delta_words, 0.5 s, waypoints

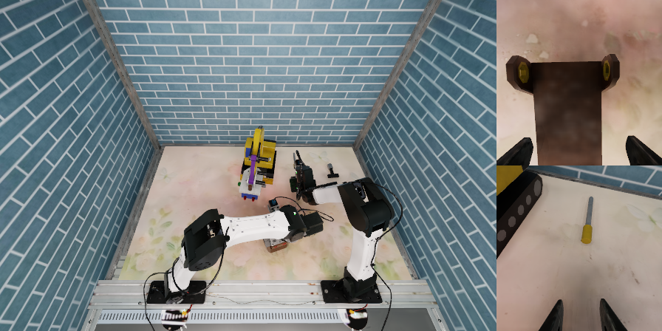R 252 828 609, 4 61 79, 98 -18 8, 36. L 117 770 318, -8 91 40, 95 -5 30, 88. Camera 874, 1 77 64, 100 -1 0

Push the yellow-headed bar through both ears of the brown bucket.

R right 3 up 8 away 62 tipaway 9 cw 6 tipleft 9 open 1 L left 8 down 2 near 5 tipnear 1 tipleft 3 open 1
